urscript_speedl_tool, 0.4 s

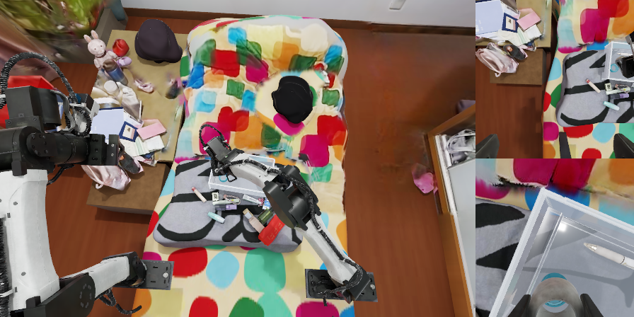R -46 931 383, -14 93 34, 97 5 24, 39. L -322 539 267, 3 89 45, 100 0 -6, 94. Camera 1016, 1 91 41, 100 -1 0

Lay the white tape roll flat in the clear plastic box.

speedl(in_tool([-0.029, 0.000, 0.053, -0.04, -0.03, 0.02]), a=5) # right
rq_move(178) # right
speedl(in_tool([0.000, 0.000, 0.000, 0.00, 0.00, 0.00]), a=5) # left
rq_move(0) # left
